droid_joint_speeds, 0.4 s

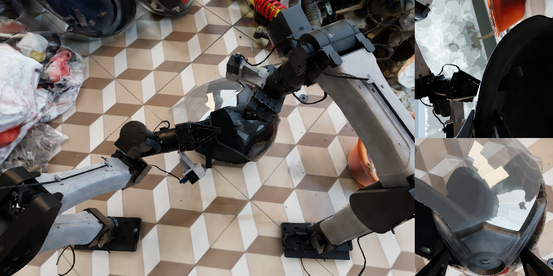R joints 25 106 109 -81 -18 -39, 323 -98 228, 5 37 -93, 92 -38 -11, 83. L joints -35 88 28 65 42 106, 248 -6 221, 22 -97 5, 34 2 -94, 21. Camera 57 0 731, 32 2 -95, 3 -100 -2

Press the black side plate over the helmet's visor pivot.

[-0.03, -0.23, -0.10, 0.07, 0.08, 0.00, 0.11, 0.00, 0.00, 0.00, 0.00, 0.00, 0.00, 1.00]
